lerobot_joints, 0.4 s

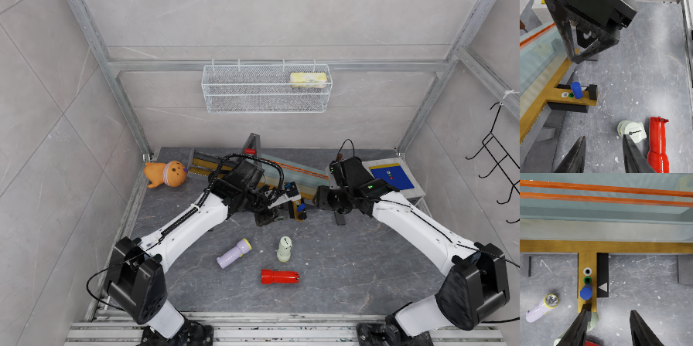R joints 26 87 72 -40 -4 30, 350 -121 188, 47 30 -83, 3 -94 -33, 41. L joints -35 91 77 -40 28 38, 292 4 217, 15 -70 -70, -99 -16 -5, 37. Camera -114 72 896, 63 0 -77, -1 -100 0
{"right_j1.pos": 25.8, "right_j2.pos": 86.8, "right_j3.pos": 71.9, "right_j4.pos": -40.4, "right_j5.pos": -4.1, "right_j6.pos": 29.7, "right_grip.pos": 44, "left_j1.pos": -35.1, "left_j2.pos": 91.4, "left_j3.pos": 77.4, "left_j4.pos": -39.6, "left_j5.pos": 28.0, "left_j6.pos": 37.5, "left_grip.pos": 39}

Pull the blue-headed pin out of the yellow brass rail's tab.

{"right_j1.pos": 28.2, "right_j2.pos": 84.2, "right_j3.pos": 69.1, "right_j4.pos": -38.0, "right_j5.pos": -7.0, "right_j6.pos": 34.3, "right_grip.pos": 45, "left_j1.pos": -35.2, "left_j2.pos": 92.2, "left_j3.pos": 78.1, "left_j4.pos": -40.5, "left_j5.pos": 28.8, "left_j6.pos": 37.0, "left_grip.pos": 39}
